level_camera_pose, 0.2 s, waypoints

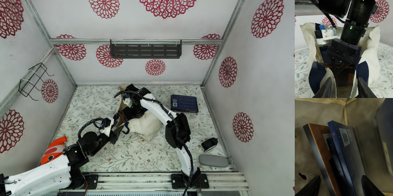R -104 733 456, -37 93 1, 78 30 55, 66. L -155 662 361, 56 17 81, 82 1 -57, 43. Camera 881, 0 77 64, 100 0 0
R474683364463593501578530555066 L461666340556517581582501443043

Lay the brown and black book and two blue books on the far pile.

R473684365462593503577529557066 L461666340556517581582501443000
